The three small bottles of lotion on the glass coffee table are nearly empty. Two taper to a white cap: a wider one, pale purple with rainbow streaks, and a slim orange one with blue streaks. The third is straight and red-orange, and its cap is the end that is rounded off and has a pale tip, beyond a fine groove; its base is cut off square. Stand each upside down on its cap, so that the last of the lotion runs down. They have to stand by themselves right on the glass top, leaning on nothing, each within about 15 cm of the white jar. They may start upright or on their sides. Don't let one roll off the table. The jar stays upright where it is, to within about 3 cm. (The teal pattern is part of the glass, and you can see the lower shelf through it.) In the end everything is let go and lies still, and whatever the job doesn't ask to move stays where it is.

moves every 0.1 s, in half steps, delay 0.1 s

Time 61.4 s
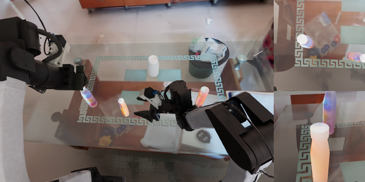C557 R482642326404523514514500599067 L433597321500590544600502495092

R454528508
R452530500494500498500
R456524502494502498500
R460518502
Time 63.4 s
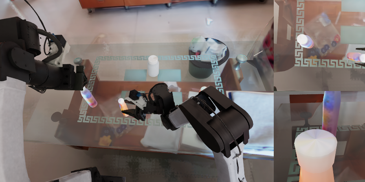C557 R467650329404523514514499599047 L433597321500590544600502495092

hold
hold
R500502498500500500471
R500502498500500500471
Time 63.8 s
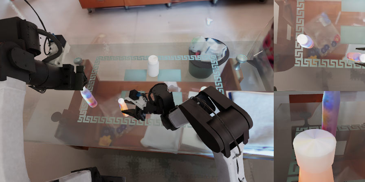C557 R467650329404523514514499599040 L433597321500590544600502495092

R500502498498500500485
R502502498498500500491
R502502498498500500491
R500502498500500500491
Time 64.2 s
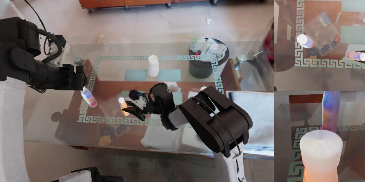C557 R467650329404523514515499599027 L433597321500590544600502495092

R502474498501496486490
R506446500505492472490
R520426495512488461490
R528414497526484463490
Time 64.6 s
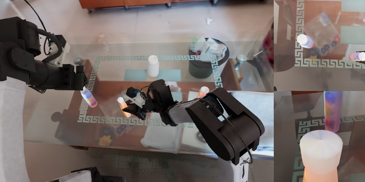C557 R468649328407537509513508599027 L433597321500590544600502495092

R538410504538480466490
R547412512544478468490
R553436511544476468490
R557456515542478466490
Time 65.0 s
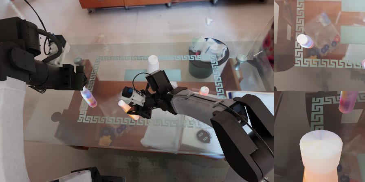C557 R472643323420560499504507600027 L433597321500590544600502495092

R555474515538478464490
R551480517536478462490
R547484520536478462490
R543492520532478462490
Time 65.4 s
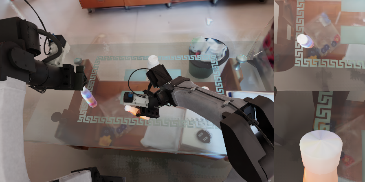C557 R479644320437578495493500600027 L433597321500590544600502495092

R539502516528478459490
R533512514524478457490
R525522511522478455490
R522526509518478453490
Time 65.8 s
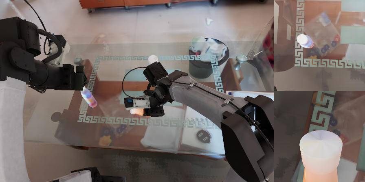C557 R484648319460592497481494598027 L433597321500590544600502495092

R523524511518480451490
R519522513518480451490
R517520515518480451490
R517518515516480451490
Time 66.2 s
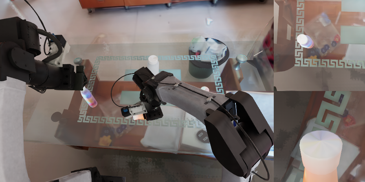C557 R485655318486599498470497595027 L433597321500590544600502495092

R515516515516482451490
R513514517516482451490
R509512518514486463490
R509508518513490473490
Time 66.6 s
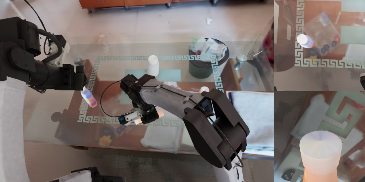C557 R484660317508600502462502592027 L433597321500590544600502495092

R509504516509492482490
R507502514507494486490
R504504510505494488490
R504508508503494488490
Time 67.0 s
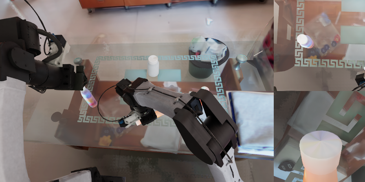C557 R485663318518598506459502591027 L433597321500590544600502495092

R502506506501494490490
R502502504500496494490
hold
hold
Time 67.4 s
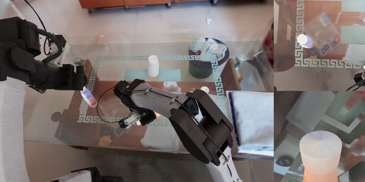C557 R485665319522597509458502591027 L433597321500590544600502495092

hold
R502500500498498498540
R502500500498498498540
R500498500498498500524
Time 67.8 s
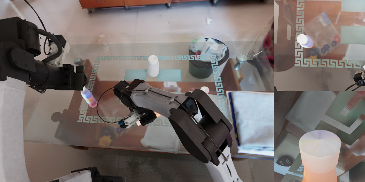C557 R485665319523597508458503591054 L433597321500590544600502495092

R498494502
R498494502
hold
R502488502495502512500
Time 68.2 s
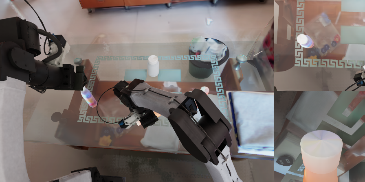C557 R485665319523597508457503590066 L433597321500590544600502495092

R506480504491502524500
R508480506486502537500
R514478505484502545500
R516482499480500547500
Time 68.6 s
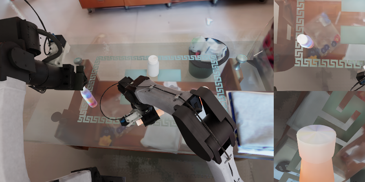C557 R486664321513599503457503590066 L433597321500590544600502495092

R512488491476496547500
R507492488476496547500
R505490488476494549500
R503486486479496551500
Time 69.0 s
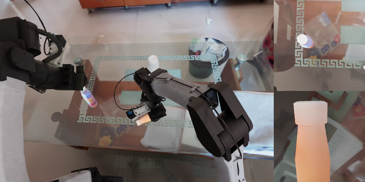C557 R490663323489599490458505590066 L433597321500590544600502495092

R501484488479496551500
R499484488479496551500
R497486488479496553500
R497498484480496547487
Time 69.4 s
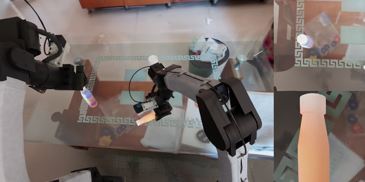C557 R493661325470594482457503590066 L433597321500590544600502495092

R497510482480496541487
R495520480482496535492
R497520480485498525500
R499514482489500517500
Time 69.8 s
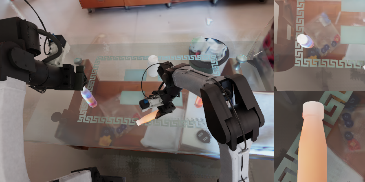C557 R494661325453585475455501589053 L433597321500590544600502495092

R499508484491500510500
R503510486492502506500
R505510486492502504500
R505510488492502502500
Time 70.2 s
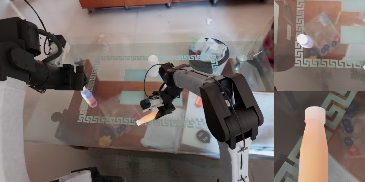C557 R494661325450582473454500589053 L433597321500590544600502495092

R505510490494502502500
R504508492
R502504494
R500502500
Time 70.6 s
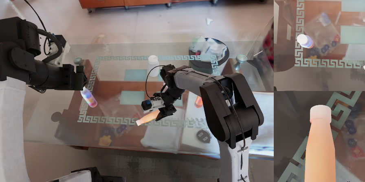C557 R494662323449581472455503589053 L433597321500590544600502495092

hold
hold
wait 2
R500500500500500500464
R500500500500500500464
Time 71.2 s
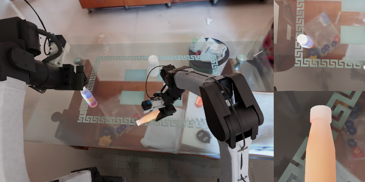C557 R494662323449581471455503589035 L433597321500590544600502495092

R500500500500500500483
R500500500500500500490
R500500500500500500490
R500500500500500500490
R500470504507498490490
R501438510517496479490
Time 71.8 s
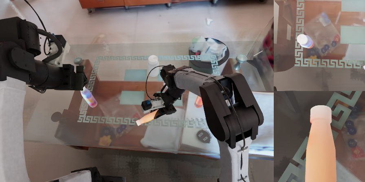C557 R494662323449581471455503589028 L433597321500590544600502495092

R502422534526492469490
R495408562540490464490
R490410579548488464490
R496420578546488462490
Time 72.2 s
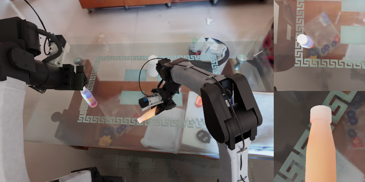C557 R494654328464590477451502587028 L433597321500590544600502495092

R500434576544490458490
R502450574542490456490
R503466568538490454490
R505470566536490454490
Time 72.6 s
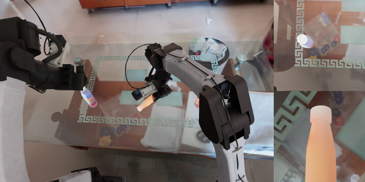C557 R493647336480598492446496584028 L433597321500590544600502495092

R505466566538490454490
R505462564540490456490
R505462560542488454490
R505462556542488454490
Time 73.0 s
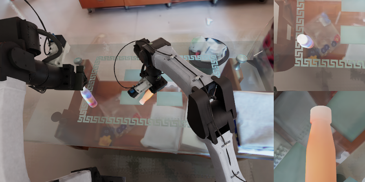C557 R492645345503600508441496580028 L433597321500590544600502495092

R505462554542488454490
R507462552540488454490
R506462548540488452490
R508464546542488452490
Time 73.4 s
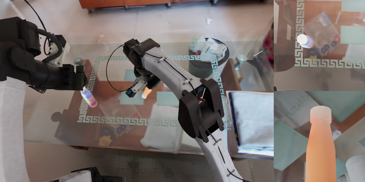C557 R491645350519596522436496576028 L433597321500590544600502495092

R506468542542488452490
R506468540542488454490
R507474528532492462490
R511486515528492461490
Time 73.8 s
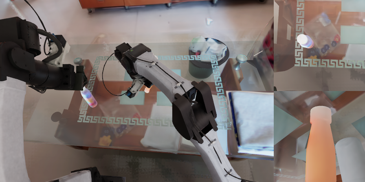C557 R490645355535585539431495572028 L433597321500590544600502495092

R509494512530492456490
R506490504524492463490
R504482502526492463490
R504480504530490462490
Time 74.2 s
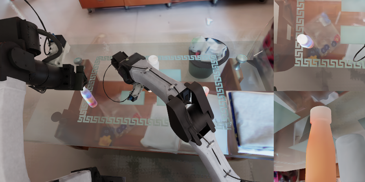C557 R491650356545575548428499569028 L433597321500590544600502495092

R506476502528492467490
R506472494517494475490
R508472494509498484490
R506472496507498490490
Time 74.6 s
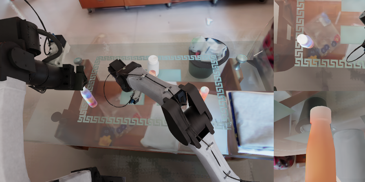C557 R491652357552564557425501567028 L433597321500590544600502495092

R504472496508498492490
R504472494506498492490
R498474496506498496490
R496474496
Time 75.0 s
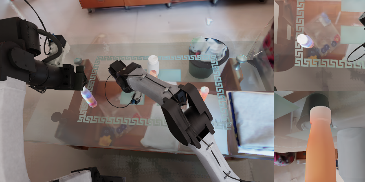C557 R492652357554562557425503567028 L433597321500590544600502495092

R496476498
R496478498
R498480500
R500486502
